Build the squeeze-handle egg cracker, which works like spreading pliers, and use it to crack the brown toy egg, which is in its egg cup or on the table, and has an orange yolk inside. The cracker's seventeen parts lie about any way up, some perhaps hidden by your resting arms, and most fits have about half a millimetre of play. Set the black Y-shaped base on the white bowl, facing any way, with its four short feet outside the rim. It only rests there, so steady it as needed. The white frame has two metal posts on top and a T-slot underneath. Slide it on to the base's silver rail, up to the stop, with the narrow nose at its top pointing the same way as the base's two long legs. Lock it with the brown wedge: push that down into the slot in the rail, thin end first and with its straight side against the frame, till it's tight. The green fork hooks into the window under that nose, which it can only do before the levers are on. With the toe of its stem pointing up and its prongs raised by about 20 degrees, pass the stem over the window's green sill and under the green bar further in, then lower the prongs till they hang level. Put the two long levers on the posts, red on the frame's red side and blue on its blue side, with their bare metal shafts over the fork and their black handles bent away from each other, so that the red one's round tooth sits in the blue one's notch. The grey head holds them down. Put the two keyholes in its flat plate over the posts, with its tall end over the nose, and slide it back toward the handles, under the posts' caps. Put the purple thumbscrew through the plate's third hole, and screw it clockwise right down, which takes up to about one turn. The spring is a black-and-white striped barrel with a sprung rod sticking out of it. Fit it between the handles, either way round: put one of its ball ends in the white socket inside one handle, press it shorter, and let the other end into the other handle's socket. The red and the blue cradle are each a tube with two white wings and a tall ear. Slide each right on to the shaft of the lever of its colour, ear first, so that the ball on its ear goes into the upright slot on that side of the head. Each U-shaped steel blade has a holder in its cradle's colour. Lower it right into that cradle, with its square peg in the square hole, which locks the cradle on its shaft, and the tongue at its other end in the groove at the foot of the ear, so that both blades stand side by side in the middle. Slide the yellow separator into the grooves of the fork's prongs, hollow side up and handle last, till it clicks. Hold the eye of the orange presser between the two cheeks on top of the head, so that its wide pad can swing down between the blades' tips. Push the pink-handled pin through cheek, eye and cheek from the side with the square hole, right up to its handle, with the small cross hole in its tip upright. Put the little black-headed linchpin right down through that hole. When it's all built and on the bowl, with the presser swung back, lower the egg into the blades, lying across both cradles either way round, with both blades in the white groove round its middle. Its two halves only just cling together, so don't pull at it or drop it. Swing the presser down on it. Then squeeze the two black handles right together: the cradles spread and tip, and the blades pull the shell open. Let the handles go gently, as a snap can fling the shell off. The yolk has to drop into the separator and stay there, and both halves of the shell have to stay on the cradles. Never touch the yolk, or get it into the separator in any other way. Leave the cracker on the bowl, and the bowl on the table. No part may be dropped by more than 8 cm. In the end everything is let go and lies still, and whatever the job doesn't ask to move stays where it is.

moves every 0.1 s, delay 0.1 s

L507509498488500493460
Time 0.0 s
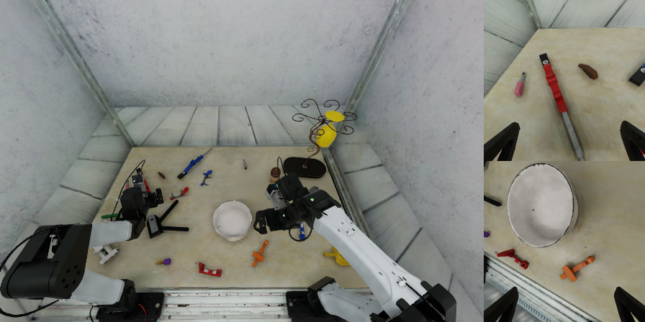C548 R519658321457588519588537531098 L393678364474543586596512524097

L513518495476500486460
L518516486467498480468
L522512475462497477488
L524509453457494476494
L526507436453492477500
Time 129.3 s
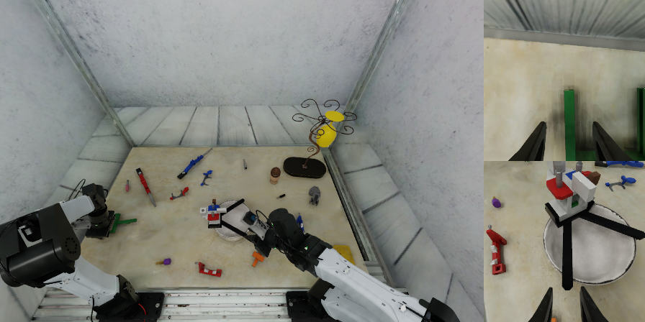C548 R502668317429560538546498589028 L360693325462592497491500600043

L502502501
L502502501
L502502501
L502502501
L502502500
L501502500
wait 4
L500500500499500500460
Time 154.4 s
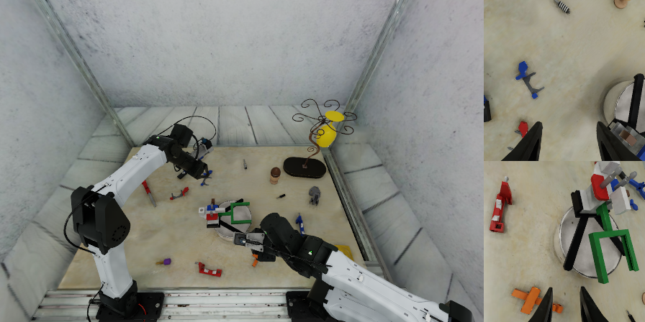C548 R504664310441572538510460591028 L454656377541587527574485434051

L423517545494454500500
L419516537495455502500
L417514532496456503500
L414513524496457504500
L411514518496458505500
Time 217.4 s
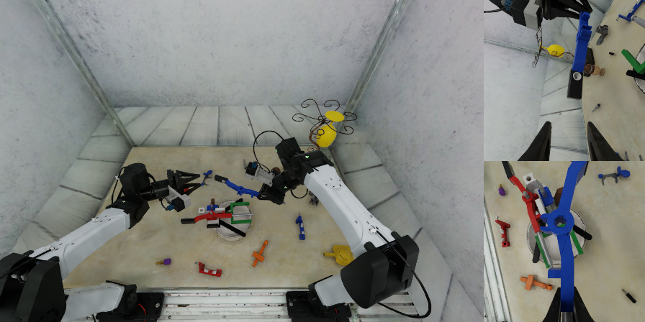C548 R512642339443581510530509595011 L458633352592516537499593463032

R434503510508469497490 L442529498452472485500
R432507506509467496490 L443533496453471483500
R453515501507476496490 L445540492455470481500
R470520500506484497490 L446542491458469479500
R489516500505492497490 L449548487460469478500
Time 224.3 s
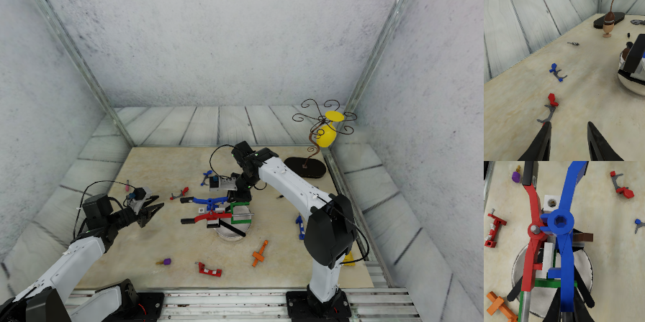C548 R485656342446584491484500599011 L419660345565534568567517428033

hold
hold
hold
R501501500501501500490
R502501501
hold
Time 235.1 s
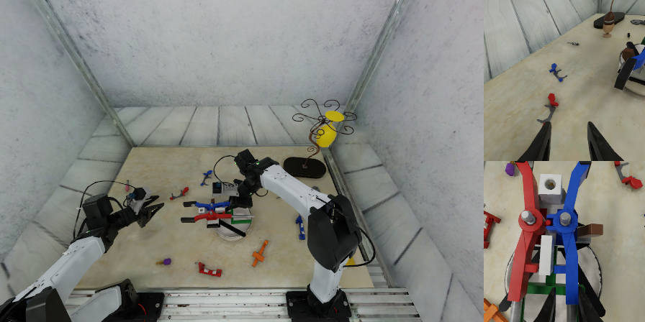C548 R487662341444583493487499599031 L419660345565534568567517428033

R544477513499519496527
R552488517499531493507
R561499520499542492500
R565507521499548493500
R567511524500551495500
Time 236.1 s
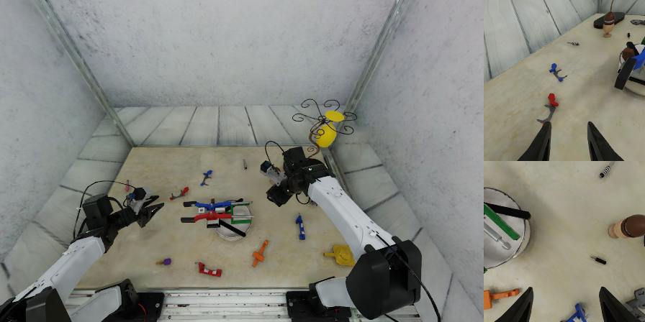C548 R531655351470587540571492570067 L419660345565534568567517428033

R567513513513553504500
R567513510515553505500
R566516505517553506500
R566517502519552506500
R562523501521551506500
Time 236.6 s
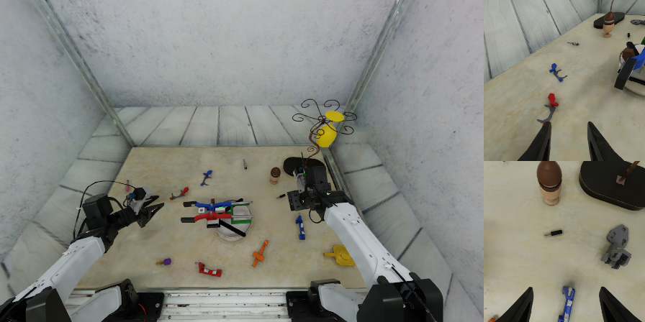C548 R556663349499581559599491514067 L419660345565534568567517428033

R559528500523550506500
R547529509519536504500
R537526519516524502500
R524510524514513500500
R515502520511508499500
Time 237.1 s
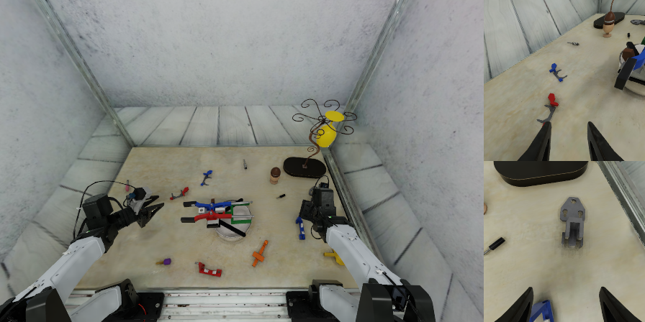C548 R573677346523573564595497469067 L419660345565534568567517428033

R510495514509505499500
R509496510507505499500
R509499506504505499500
R508501504503504499500
R508502504503504499500
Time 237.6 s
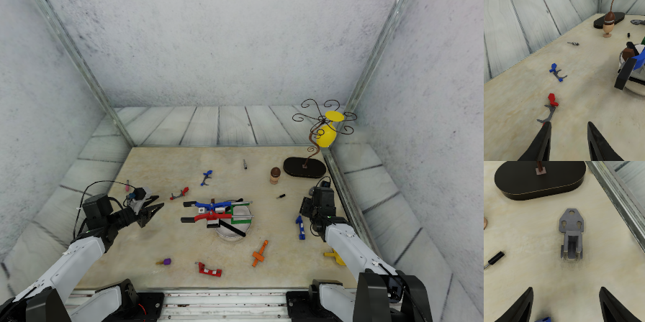C548 R575676350524569568595499467067 L419660345565534568567517428033

R508502504503504499500
R508502504503504499500
R508502503502504499500
R507503503502504499500
R506503502501504499500
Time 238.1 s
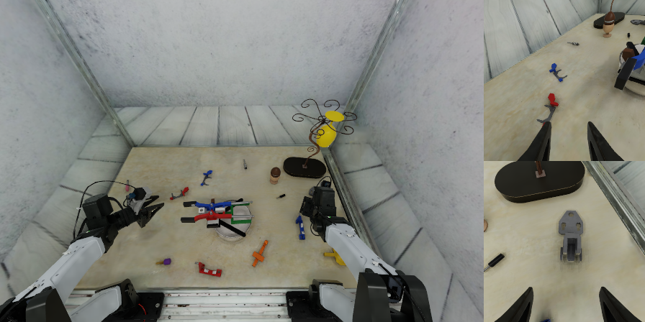C548 R575676350525568569594499467067 L419660345565534568567517428033

R505504502501503499500
R505504501501503499500
R505504501501503499500
R505504501501503499500
R505504501501503499500
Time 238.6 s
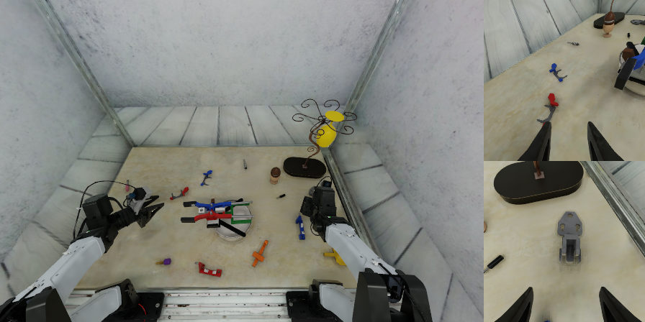C548 R575675350526568569594499466067 L419660345565534568567517428033

R505504501
R504504501
R505504501
R504504501
R505504501
R504504501
R505504501
R504504501
R508514509500503499500
R511524515500503499500
R511523515500503499500
R511518516502502499500
R510511519505501499500
R509509518505501499500
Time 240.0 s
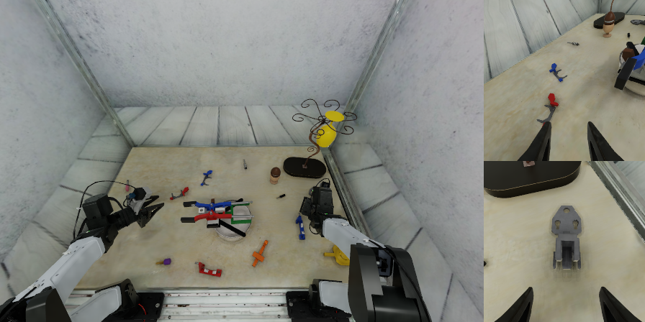C548 R578683353527570566593498463067 L419660345565534568567517428033

R507510516504500499500
R505506516504500499500
R505506516504500499500
R505505515503500499500
R505502514504500499500
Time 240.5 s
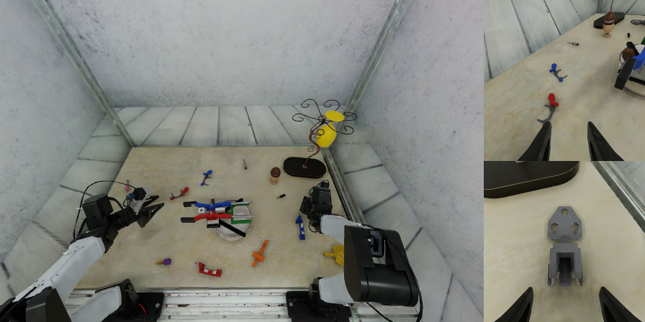C548 R580688357528570566593498463067 L419660345565534568567517428033

R505500515504500499500
R505500515504499499500
R505502515503499500500
R505501514503500500500
R504499512503500500500
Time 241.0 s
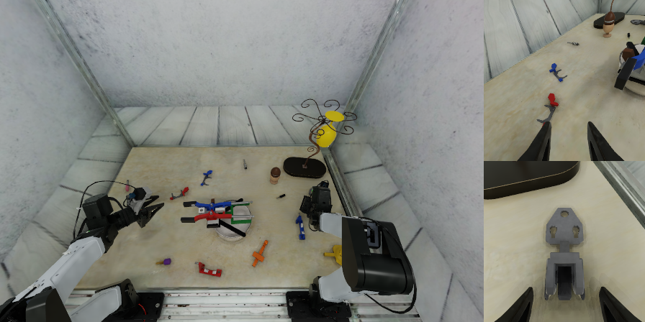C548 R581690359528570566593498463067 L419660345565534568567517428033

R503498510503499499500
R502498508503500499500
R502498508
R502499507
R503499507
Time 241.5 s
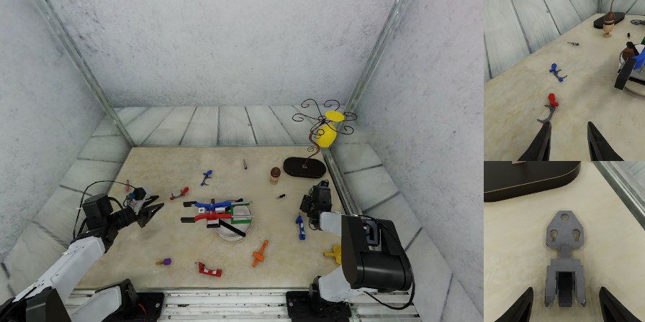C548 R581690360528569567593498463067 L419660345565534568567517428033

R503499507
R502499507
R502499507
R502499507
R503499507
R503499507
R502499506
R502498505
R502499505
R502499505
R502499505
R502499504
R502499504
R502499504
R502499504
R502499504
R502499504
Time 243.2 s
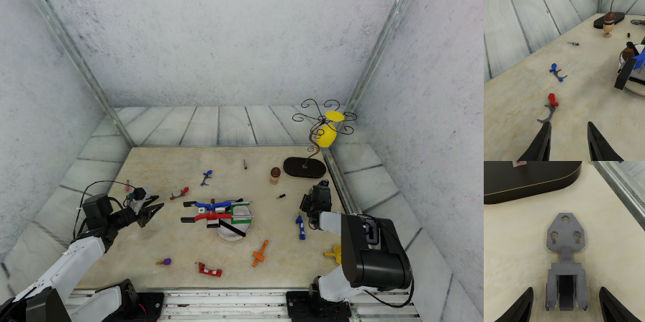C548 R581690361528568567593499463067 L419660345565534568567517428033

R502499503
R501499502
hold
hold
hold
R501500500500500500460
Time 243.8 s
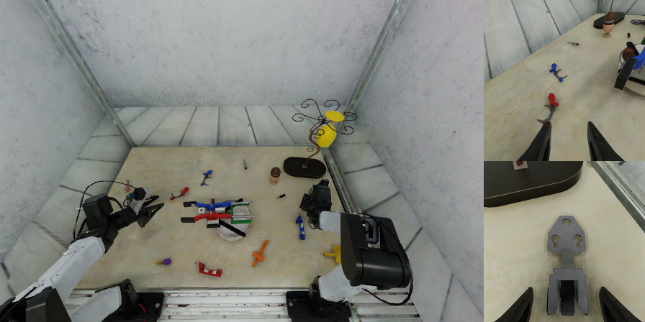C548 R581690361528568568593499463067 L419660345565534568567517428033

R501500500500500500460
R501500500500500500460
R501500500500500500467
R501500500500500500467
R501500500500500500467
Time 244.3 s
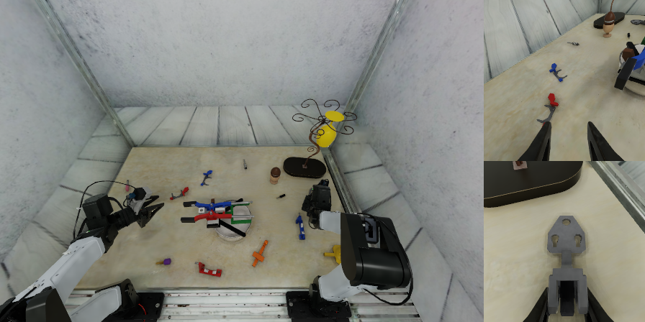C548 R582690361528568568593499463034 L419660345565534568567517428033

hold
hold
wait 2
R499486500 L512479509496496500526
R499472500 L524459518492491500526
R490458503500495500490 L538448518483481498513
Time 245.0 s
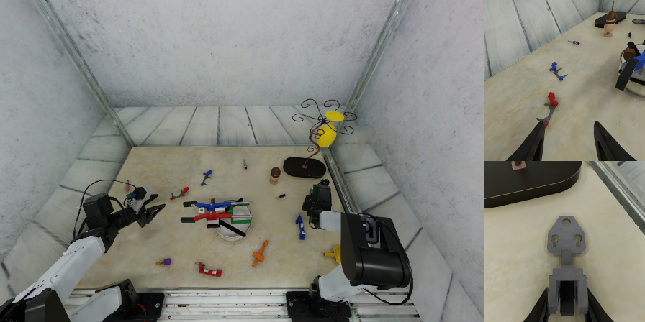C548 R582689362528568567593498462034 L421658346564536568568515428052

R481449504501490500490 L541451514475471496500
R462449505499478499490 L537479498467460493500
R445454504496468499490 L529503488463453494500
R432457499495460499490 L520522476467445497500
R427456495495457499490 L515526470474440501500
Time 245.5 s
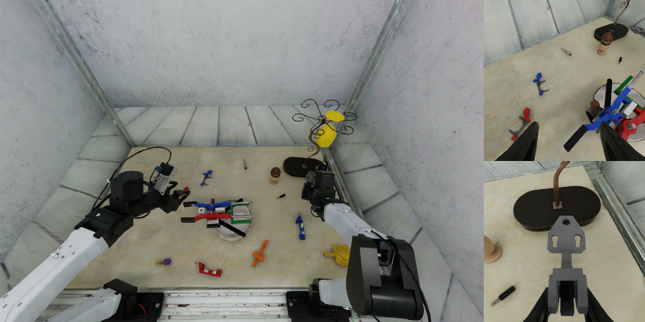C548 R573668368516564575598498481034 L447641344551552568582494443058

R425456486496455499490 L512525463493439504500
R424455481497454499490 L510521461510440506500
R424456472497453500490 L509520462526451505500
R424457466497453500490 L512516466538462502500
R423460459497451501490 L509521475539476500500
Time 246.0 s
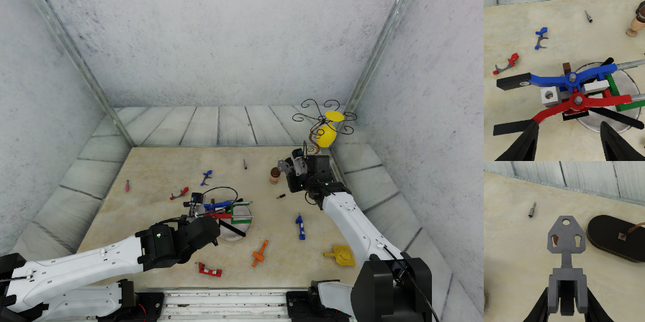C548 R545649367476564573594496535034 L466655321510562578599499488058

R423462453497450501490 L507530481535486500500
R424468448497449502490 L499532495525491500500
R425476445496448502490 L499529506519494498500
R425491445493447501490 L499512509514496496500
R426501444492447500490 L500501507511497497500
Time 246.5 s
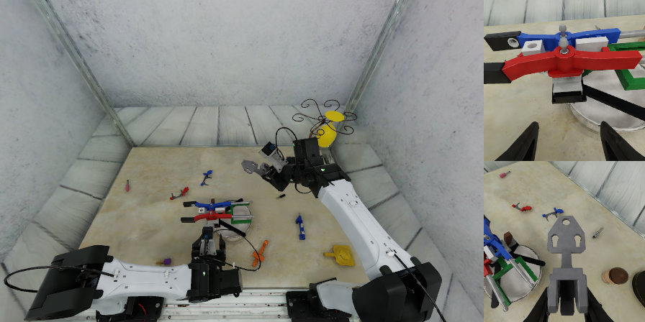C548 R516632355438562548557493582034 L470673314498539592600505500058

R429515446493448497490 L500493505509498498500
R434523447494450496490 L497493504507498501500
R451531455495462496490 L496494504506498503500
R466535463496473498490 L495495503506498503500
R485523473496485499490 L495495503506498504500
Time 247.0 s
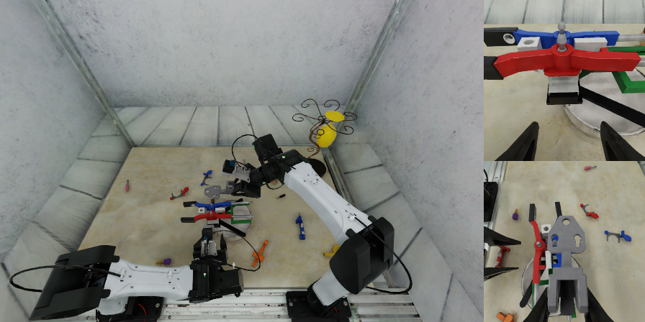C548 R489639341427568504501495600034 L471673314499537593600499501058

R493513481496492501490 L495495503506498504500
R496505487497495502490 L495495503506499504500
R497504487496496502490 L495495503506499504500
R497503486495496502490 L495495503506499505500
R497503486495497501490 L494495503506499505500
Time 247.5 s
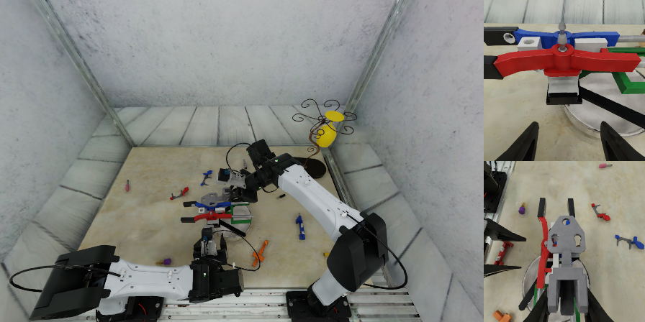C548 R487643339428569500494494600034 L471673314499537593600498501058

R498503486494497501490 L493495503506499505500
R498503486494497501490 L493496503506499505500
R498503486494497501490 L493496503506498506500
R498503486494497501490 L493495503506498506500
R497503486494497501490 L493495503506499506500
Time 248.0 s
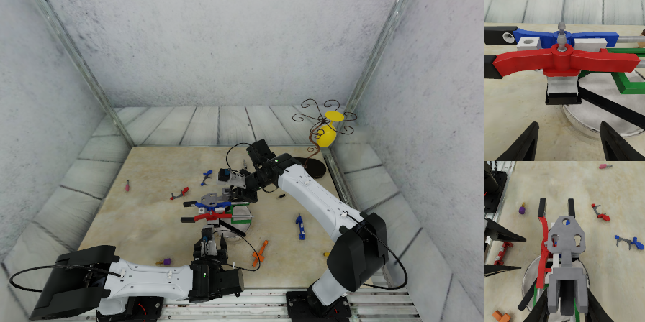C548 R487643339428569500493493600034 L471673314499536593600498501058

R498503486494497501490 L494495503506499506500
R498503487494498501490 L494495503506499505500
R499504487495498501490 L494495503506499505500
R499504488495498501490 L494495503505499506500
R499504488495498500490 L493495503505499506500
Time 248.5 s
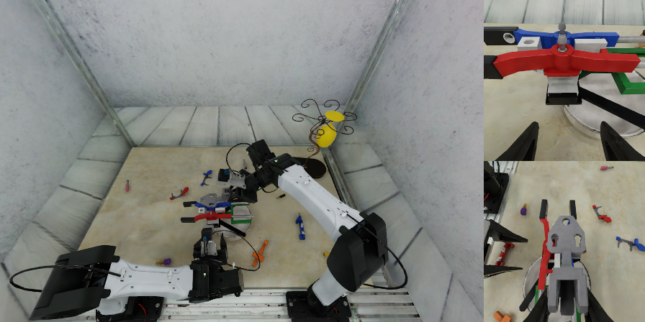C548 R486643338427569499492494600034 L471673314499536593600498502058

R499501489496498501490 L493496503505499506500
R499501489496498501490 L494495503505499506500
R499501489496498501490 L494495503505499505500
R499501489496498501490 L494495503505499505500
R499501489496498501490 L494495503505499505500
R499501490496498500490 L494495503505499506500
R500501492497499500490 L494495502505499506500
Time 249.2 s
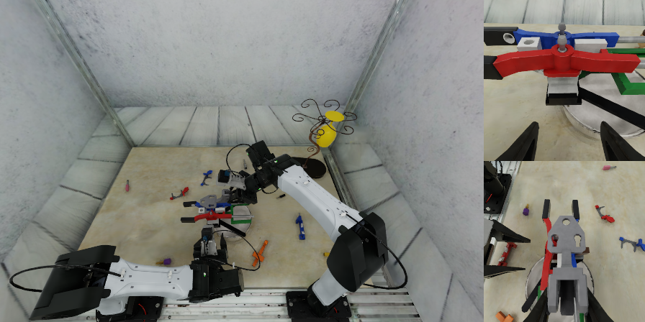C548 R486644337427568497492496600034 L471673315499536593600498502058

R500500495 L494496502505499505500
R501500496 L494497502505499505500
R501500497 L495497502504499505500
R501500497 L495498502504499504500
R501499497 L495498501504499505500
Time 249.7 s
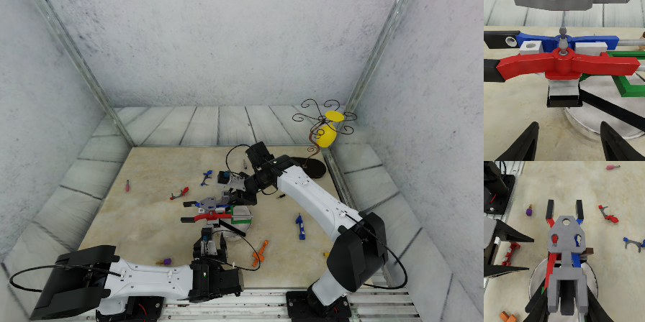C548 R486644336427568495491497600034 L471673315499535594600498502058

R501499497 L495498501504499504500
R501499497 L495501503503499504500
R501499497 L496503505502499504500
R501499497 L495503505502499504500
R501499497 L496503503502500505500
R501498498 L496503501502500505500
R501498499 L496502500502500505500
R500498499 L496502500502500505500
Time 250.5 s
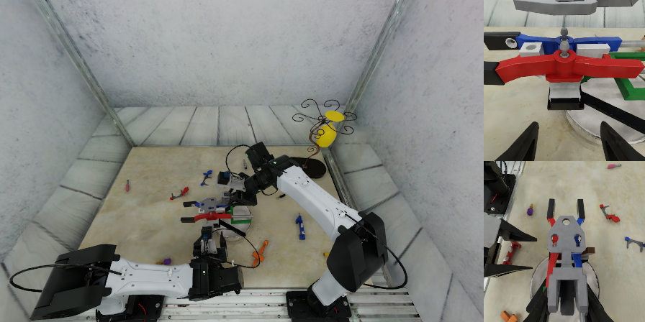C548 R486644336427568494491498600034 L471673316498534594600499502058

R500497499 L496502500502500505500
R500497499 L496502500502500505500
R501497499 L496502500502500505500
R501497500 L496502500502500505500
R501497500 L496502501502500504500
R500497500 L497500500502500503500
R500497500
R501497500
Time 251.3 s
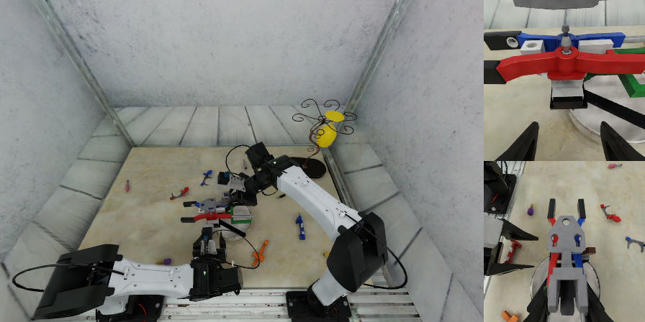C548 R486644336427568494491498600034 L470674316497534594600502502058

R500497500
R500497500
R500497500
R501497500
R501497500
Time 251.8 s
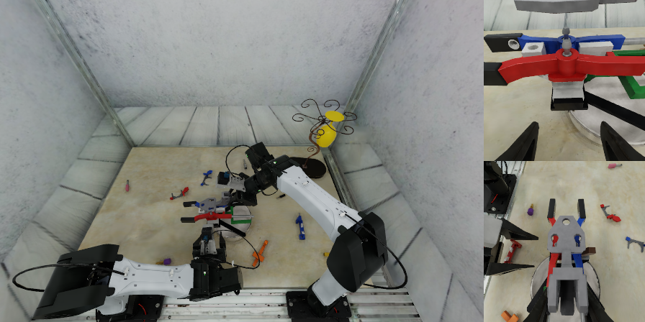C548 R486644336427568494491498600034 L470673316497533594600502503058

R500497500
R500497500
R501497500
R501497500
R500497500
R500497500
R500497500
R500497500 L500503509
R501497500 L500505516
R501497500 L500507519
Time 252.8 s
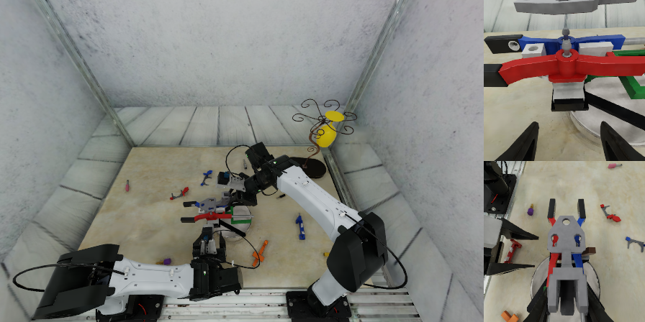C548 R486644336427568494491498600034 L469673317496532595600504503058

R500497500 L501507518
R500497500 L504505514499502498500
R500497500 L505505511499502498500
R500497500 L505506510498503497500
R500497500 L505507507498503498500
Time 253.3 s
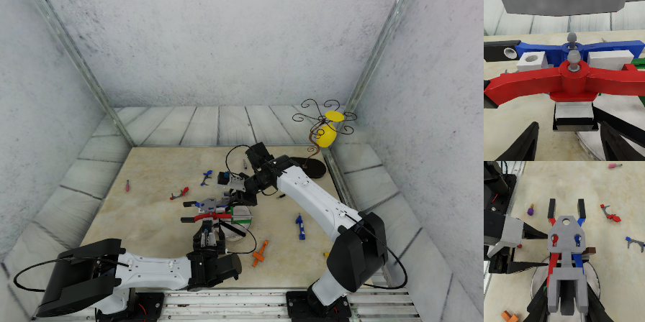C548 R486644336427568494491498600034 L468675323494530595600504505058

R500497500 L504508507497503498500
R500498500 L505507507497502498500
L504507508497502498500
L504507505497502498500
L504506503497503497500
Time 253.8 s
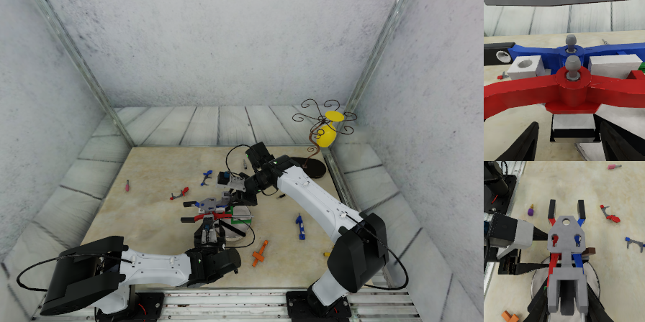C548 R486644336427568494491498600034 L468675326494530595600505505058

L504506501497503497500
L503506500497503498500
L503505500497502498500
L503505500497502498500
L503505500497502498500
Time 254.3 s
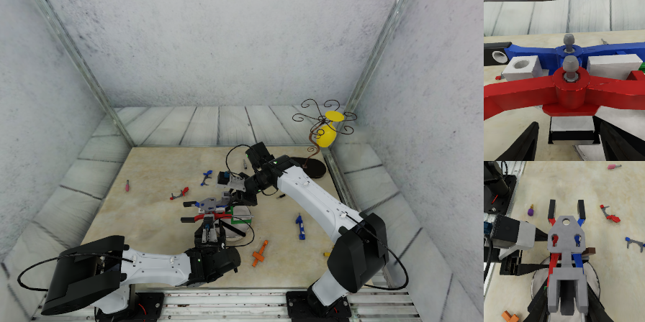C548 R486644336427568494491498600034 L468676327495530595600505504058

L503505500497502498500
L503505500497502498500
L503505500497502498500
L502504500498502498500
L501503500
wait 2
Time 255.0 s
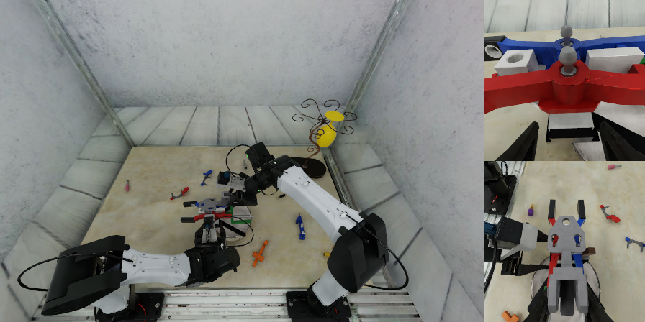C548 R486644336427568494491498600034 L469677326497532595600504502058

hold
hold
hold
L500499500500500499460
L500499500500500499460
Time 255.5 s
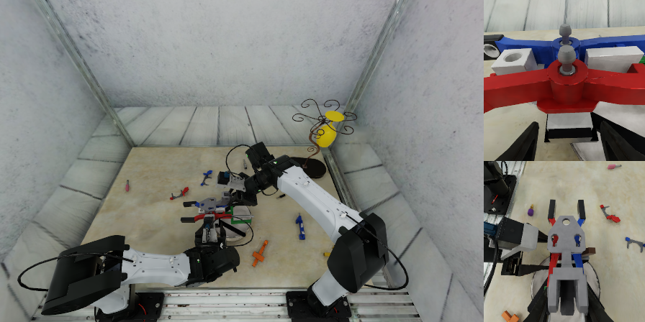C548 R486644336427568494491498600034 L469677327497532595600503502050

L500499500500499500460
L500499500500499500460
L500499500500499500460
hold
hold
hold
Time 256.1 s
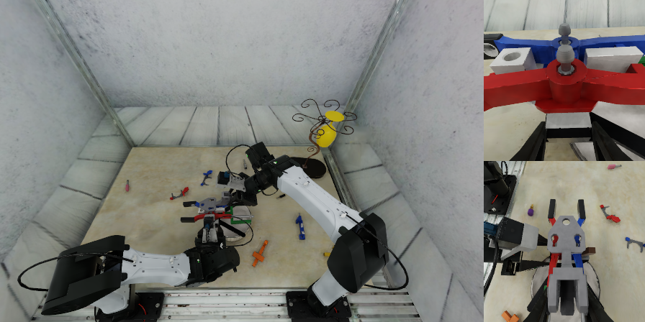C548 R486644336427568494491498600034 L469677327497533594600503502042

hold
hold
hold
hold
R500503500
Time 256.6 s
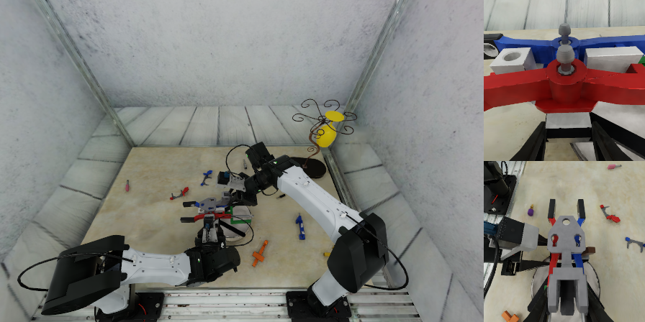C548 R486644336427568494491498600034 L469677326497533594600503502042

R500505500
R500509500499500500490
R500511499
R500509499
R500507500
